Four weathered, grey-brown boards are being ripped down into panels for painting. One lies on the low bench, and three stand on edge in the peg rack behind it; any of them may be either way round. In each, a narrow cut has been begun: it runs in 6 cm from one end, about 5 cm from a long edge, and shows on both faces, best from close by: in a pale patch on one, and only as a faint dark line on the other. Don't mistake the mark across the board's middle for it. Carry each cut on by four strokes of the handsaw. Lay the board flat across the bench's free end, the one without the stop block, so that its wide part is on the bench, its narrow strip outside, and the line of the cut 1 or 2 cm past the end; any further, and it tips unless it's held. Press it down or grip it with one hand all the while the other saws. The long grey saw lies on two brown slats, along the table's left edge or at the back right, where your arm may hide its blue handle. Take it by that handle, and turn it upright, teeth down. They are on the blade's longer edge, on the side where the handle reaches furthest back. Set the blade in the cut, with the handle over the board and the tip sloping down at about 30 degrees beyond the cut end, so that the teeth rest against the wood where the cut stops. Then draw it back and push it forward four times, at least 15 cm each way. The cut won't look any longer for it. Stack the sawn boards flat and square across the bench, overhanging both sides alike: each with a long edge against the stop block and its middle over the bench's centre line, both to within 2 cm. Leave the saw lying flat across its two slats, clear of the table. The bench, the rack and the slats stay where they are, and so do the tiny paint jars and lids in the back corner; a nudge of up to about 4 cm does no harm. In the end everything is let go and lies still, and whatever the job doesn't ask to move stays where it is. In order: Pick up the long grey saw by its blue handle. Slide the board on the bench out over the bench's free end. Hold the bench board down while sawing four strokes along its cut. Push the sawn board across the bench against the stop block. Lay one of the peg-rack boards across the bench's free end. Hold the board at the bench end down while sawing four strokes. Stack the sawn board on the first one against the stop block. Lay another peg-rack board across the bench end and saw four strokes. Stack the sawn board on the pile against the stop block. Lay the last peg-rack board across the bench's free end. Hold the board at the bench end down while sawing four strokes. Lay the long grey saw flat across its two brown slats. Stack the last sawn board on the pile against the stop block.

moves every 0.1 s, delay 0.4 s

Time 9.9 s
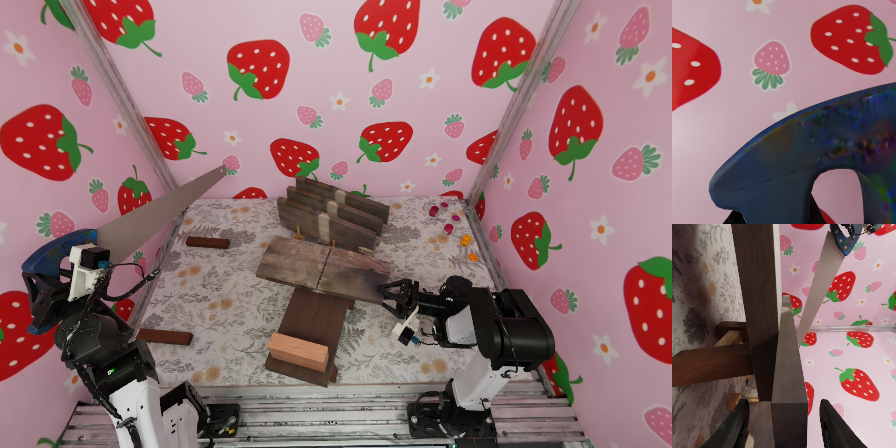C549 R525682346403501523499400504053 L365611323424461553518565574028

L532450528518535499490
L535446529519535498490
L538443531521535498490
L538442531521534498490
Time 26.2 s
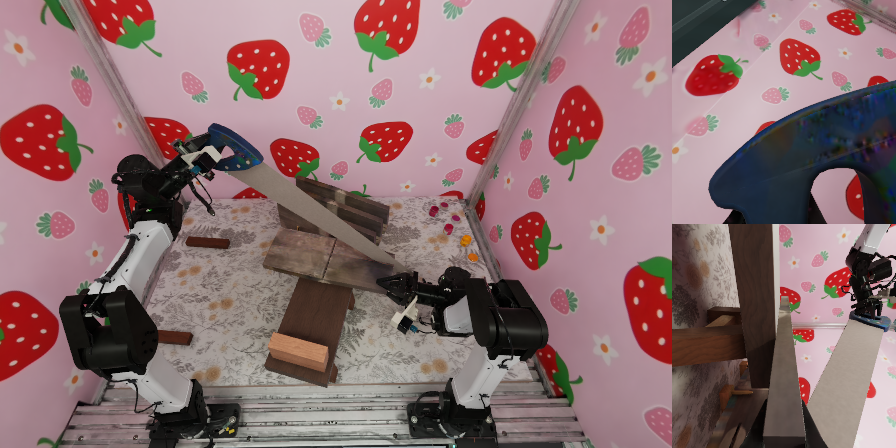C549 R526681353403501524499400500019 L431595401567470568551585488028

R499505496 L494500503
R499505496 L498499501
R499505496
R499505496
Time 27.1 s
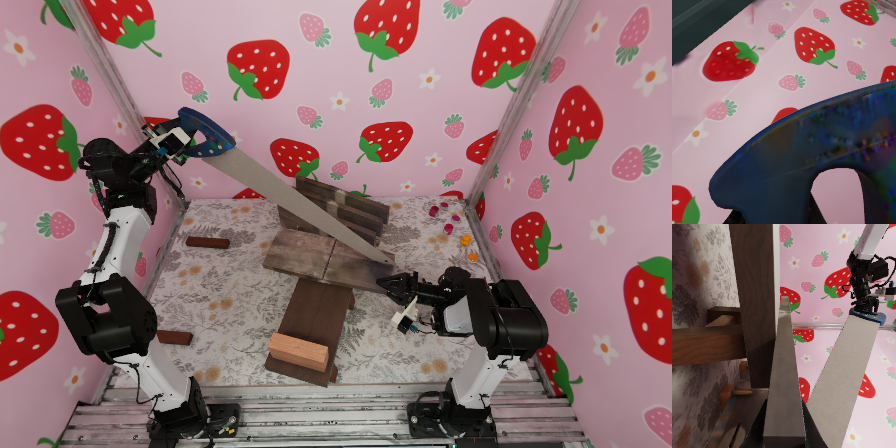C549 R526681353403501524499400500019 L418589405566471569552585487028

R499505496 L500504502
R499505496 L501502501
R499505496
R499505496
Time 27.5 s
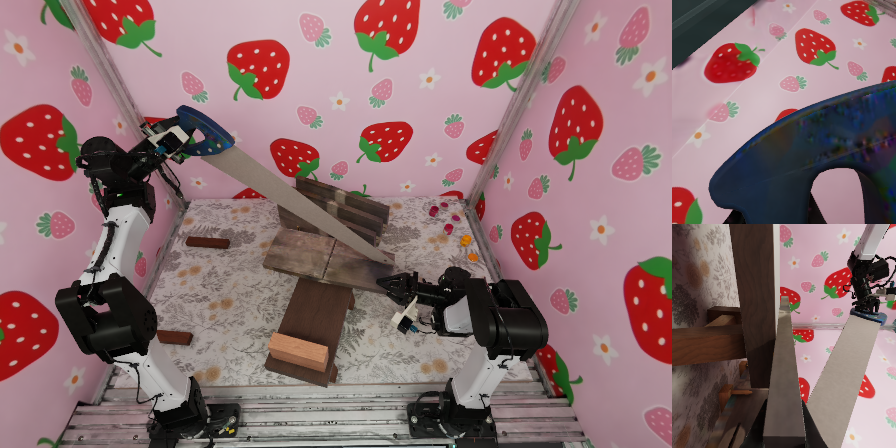C549 R526681353403501524499400500019 L418588405566471569551585487028

R499505496
R499505496 L508500497504499503490
R499505496 L515498495508498506490
R499505496 L529507490508498506490
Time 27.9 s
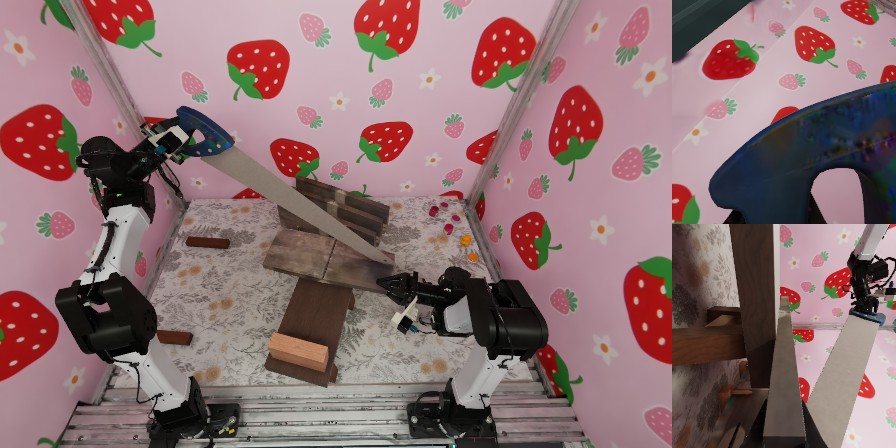C549 R526681353403501524499400500019 L417589406566471570552584486028

R499505496 L543516485508499505490
R499505496 L552518478510499505490
R499505496 L554510471514499506490
R499504496 L554503467516499506490
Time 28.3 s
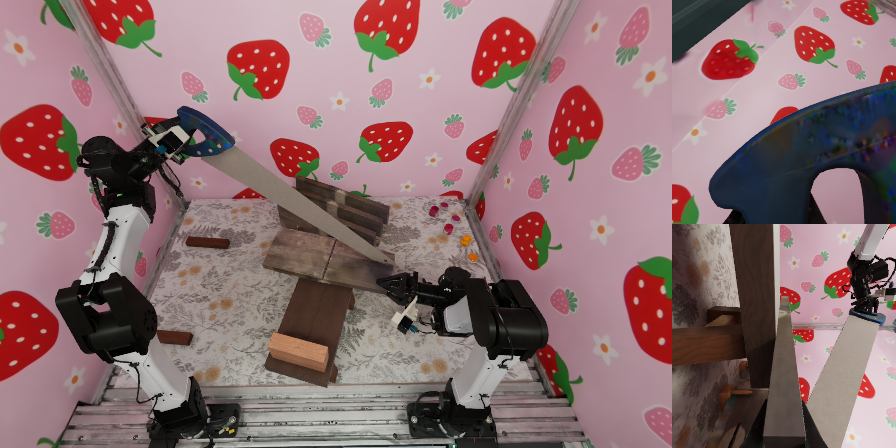C549 R526681353403501524499400500019 L418590406566472570552584485028

R499504496 L553502466517499506490
R499504496 L550502467517498505490
R499504496 L546503469516498503490
R499504496 L534497474516496502490
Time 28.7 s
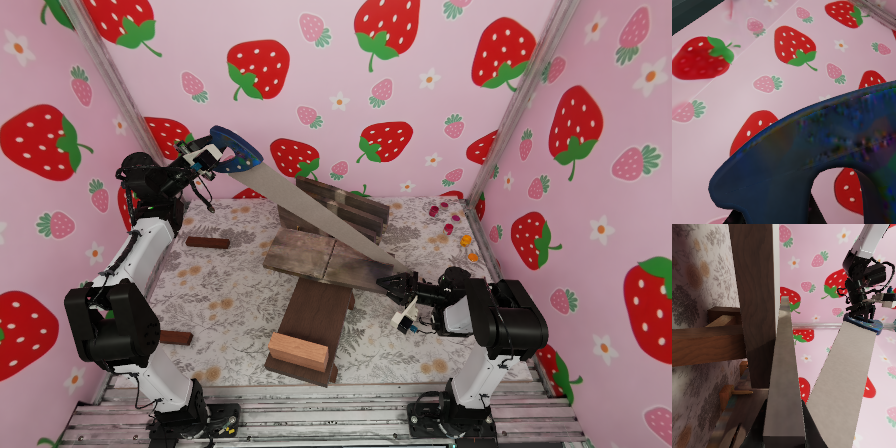C549 R526681353403501524499400500019 L434601404567474570552583481028

R499504496 L522490477517495502490
R499504496 L500478484517493502490
R499504496 L483469489517491502490
R499504496 L465460495516491503490
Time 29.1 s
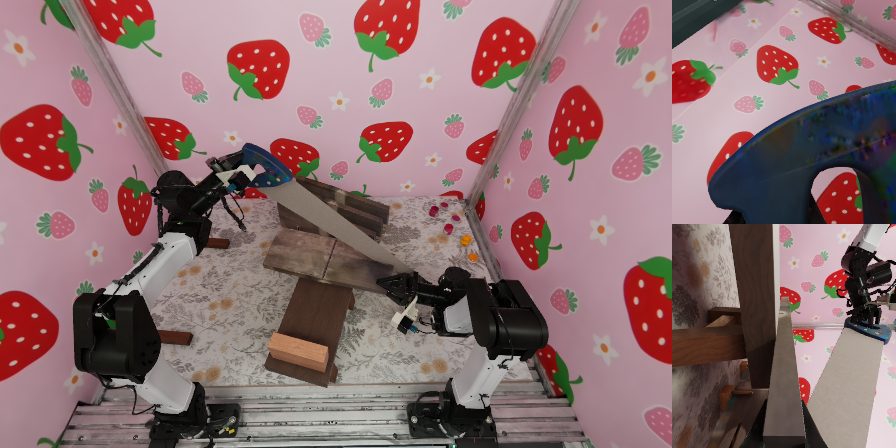C549 R526681353403501524499400500019 L451608398569472567550585483028

R499504496 L451453500516491503490
R499504496 L441447504515491504490
R499504496 L440449506514491504490
R499504496 L443456511511491504490
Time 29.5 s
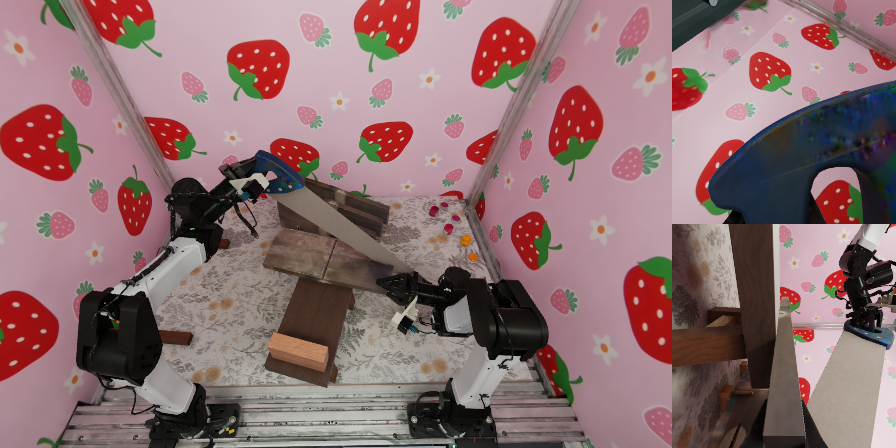C549 R526681353403501524499400500019 L455610396570472566550585483028

R499505496 L444464515508491504490
R499504496 L445468517507492503490
R499504496 L445469516506492503490
R499504496 L456475512506494503490
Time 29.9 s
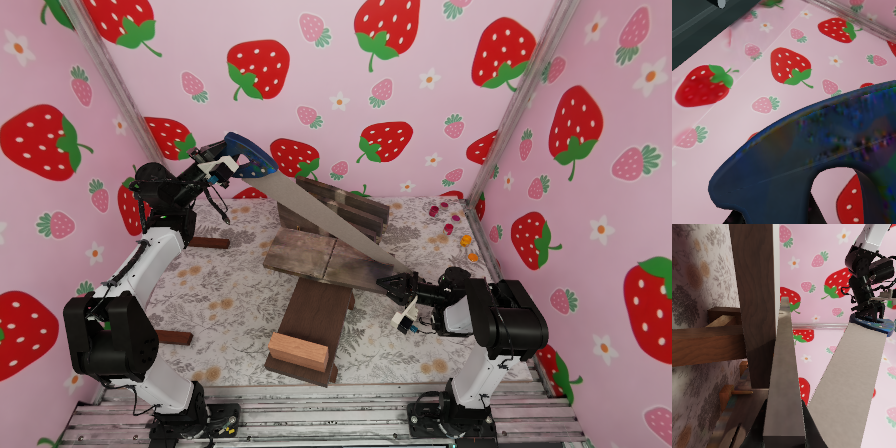C549 R526681353403501524499400500019 L439598398568470566550586488028

R499505496 L467481508505495503490
R499505496 L490492501505497503490
R499504496 L507502497505498504490
R499504496 L526513491506499504490
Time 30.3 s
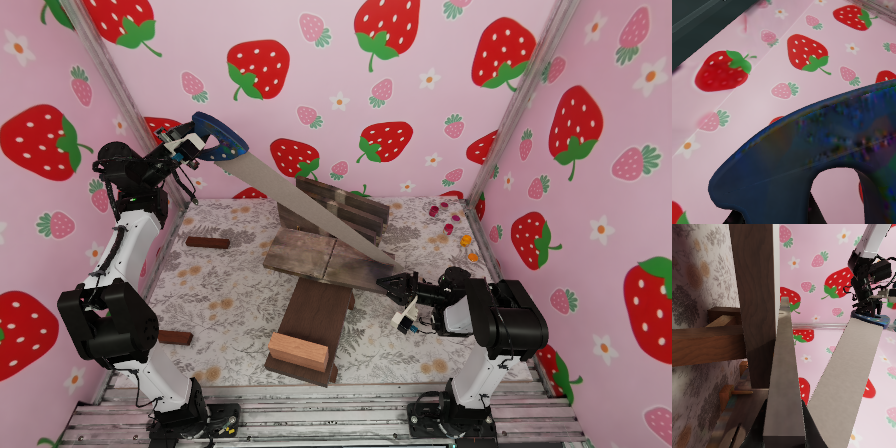C549 R526681353403501524499400500019 L424590404567471568550586488028

R499505496 L539520485506499504490
R499504496 L552517476510499505490
R499504496 L557506468514500506490
R499505496 L556500464517500506490
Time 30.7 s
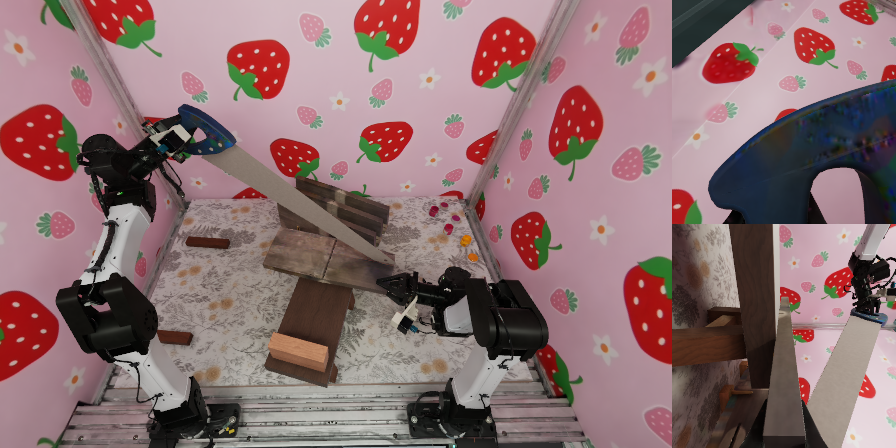C549 R526681353403501524499400500019 L419589406566472570551585486028

R499504496 L553501465517499505490
R499504496 L549504468517498504490
R499504496 L546504471516498503490
R499504497 L533497475517496502490
